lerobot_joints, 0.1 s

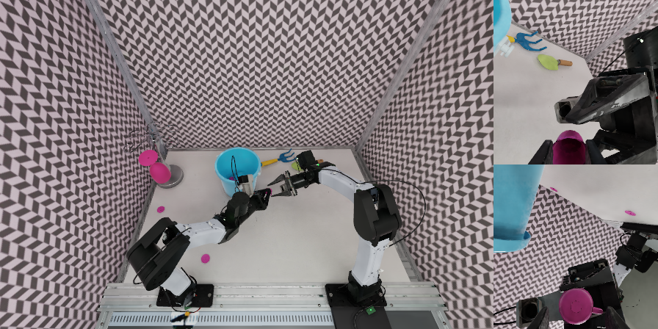R joints 18 112 83 -38 -72 88, 342 -22 187, -19 94 -29, -86 -30 -40, 44. L joints -43 89 37 40 -2 -47, 336 2 186, 73 -64 -22, -33 -62 71, 26. Camera -102 65 887, 64 2 -77, 0 -100 -2
{"right_j1.pos": 18.3, "right_j2.pos": 112.2, "right_j3.pos": 82.9, "right_j4.pos": -37.6, "right_j5.pos": -71.9, "right_j6.pos": 88.4, "right_grip.pos": 47, "left_j1.pos": -42.5, "left_j2.pos": 88.9, "left_j3.pos": 37.2, "left_j4.pos": 39.6, "left_j5.pos": -1.9, "left_j6.pos": -46.5, "left_grip.pos": 27}

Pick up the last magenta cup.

{"right_j1.pos": 14.8, "right_j2.pos": 113.8, "right_j3.pos": 88.3, "right_j4.pos": -51.8, "right_j5.pos": -71.4, "right_j6.pos": 76.8, "right_grip.pos": 48, "left_j1.pos": -41.9, "left_j2.pos": 85.3, "left_j3.pos": 34.6, "left_j4.pos": 37.5, "left_j5.pos": -2.4, "left_j6.pos": -46.4, "left_grip.pos": 20}
